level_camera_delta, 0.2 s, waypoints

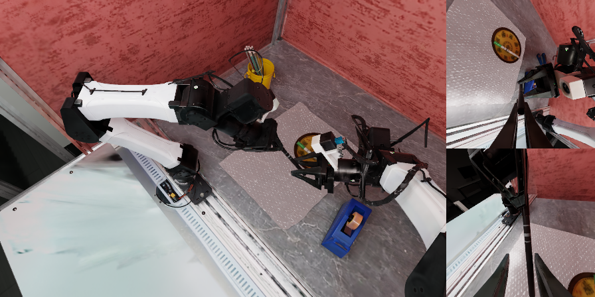R 185 579 264, -91 34 24, 31 19 93, 39. L 123 520 294, 73 68 -1, 63 -68 -36, 10. Camera 738, -1 87 49, 100 2 0

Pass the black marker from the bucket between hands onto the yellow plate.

R490494514507502497501 L500500500500499501490
